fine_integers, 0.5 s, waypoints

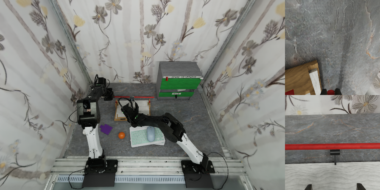R 436 132 86, 94 3 -34, 2 -100 -3, 45. L 514 303 79, 42 -25 -87, 90 2 43, 10. Camera -107 61 878, 63 -1 -78, 0 -100 2
43619,13165,8607,-25367,-22,-17886,4546,51351,30317,7887,19010,18364,1823,960

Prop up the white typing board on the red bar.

50340,13032,4740,-25593,-205,-17916,4502,56262,30593,8680,18982,18468,1630,0
